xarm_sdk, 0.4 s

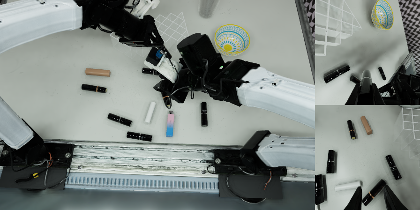R 197 -43 101, 29 63 -72, 92 -39 3, 35. L 290 -30 156, 11 -67 -73, -38 -71 60, 19. Camera -118 -41 699, 38 1 -92, 4 -100 1
right.set_servo_cartesian([196.8, -43.1, 101.4, 177.9, -44.1, 68.6])
right.set_gripper_position(328)
left.set_servo_cartesian([290.4, -29.7, 155.7, 140.8, -19.5, -13.2])
left.set_gripper_position(175)

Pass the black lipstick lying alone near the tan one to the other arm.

right.set_servo_cartesian([203.1, 18.3, 89.2, 177.0, -34.6, 73.1])
right.set_gripper_position(331)
left.set_servo_cartesian([337.8, 17.6, 152.8, 157.3, -18.9, -15.8])
left.set_gripper_position(54)
